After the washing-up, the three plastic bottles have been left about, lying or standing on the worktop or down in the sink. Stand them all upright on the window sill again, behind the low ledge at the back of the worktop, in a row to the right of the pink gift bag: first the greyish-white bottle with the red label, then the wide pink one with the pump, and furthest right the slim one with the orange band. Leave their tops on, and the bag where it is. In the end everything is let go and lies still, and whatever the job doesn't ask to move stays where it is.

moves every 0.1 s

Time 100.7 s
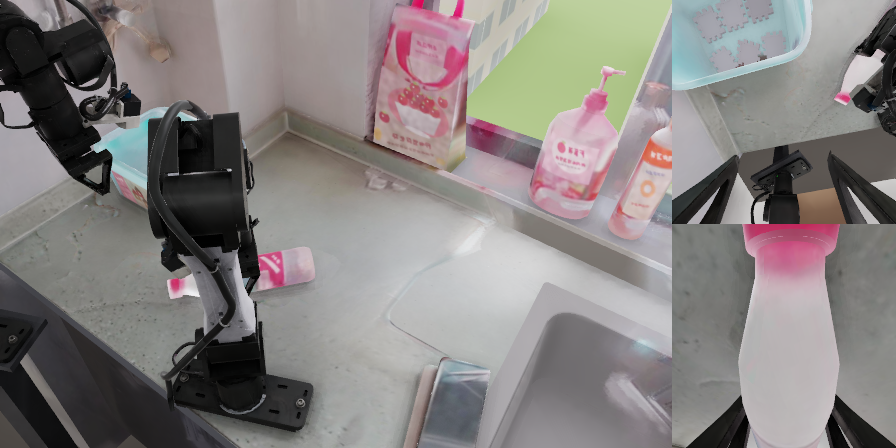C545 R463694412500600499476501597058 L407649428508599508567500426090

R500500501501501500460
R500486501
R500473501
R500458503
R498446516507500501490
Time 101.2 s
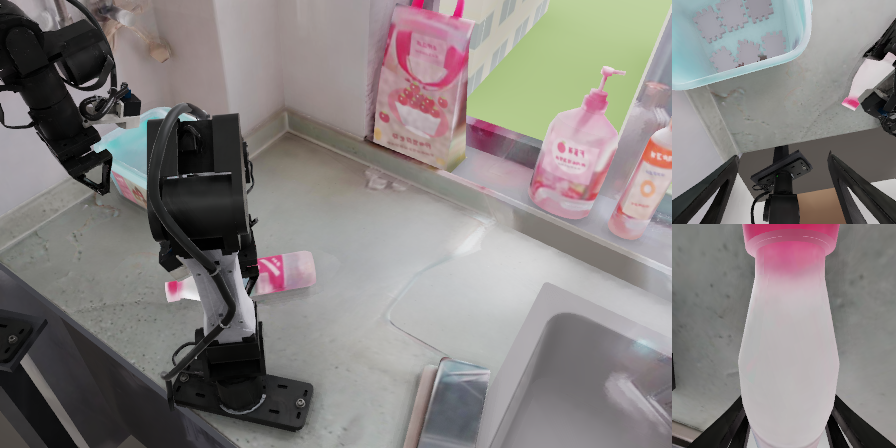C545 R464689408501600491477509597058 L407649428508599508567500426090

R497449522511500501490
R498459519510500501490
R498472512507499501490
R499479511507499501490
R499482511507499501490
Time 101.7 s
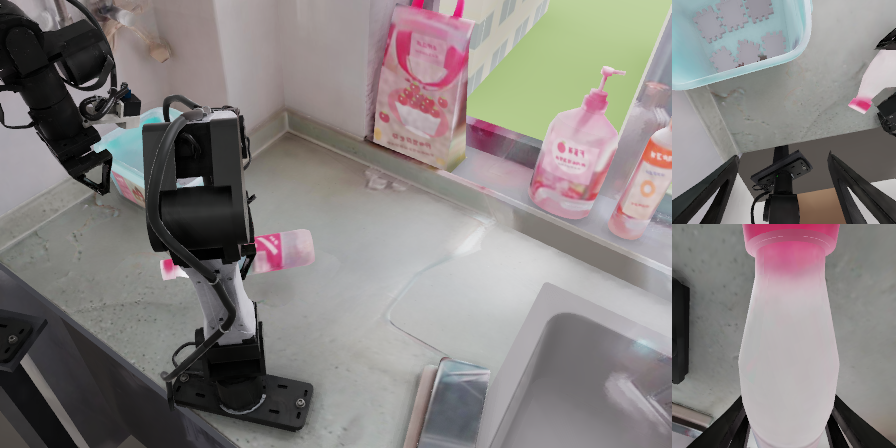C545 R463681411501600494478506597058 L407649428508599508567500426090

R499483511507499501490
R499483511507499501490
R498483511507499501490
R499486510506499500490
R499492505504499500490
R500497502
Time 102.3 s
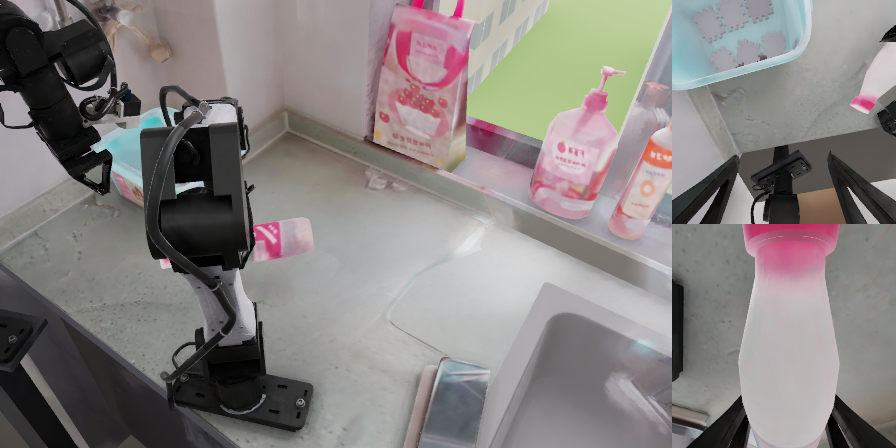C545 R463677413500600500478500598058 L407649428508599508567500426090

hold
hold
hold
R512500509502506502490
R523500517505513504490
R542499529511523507490
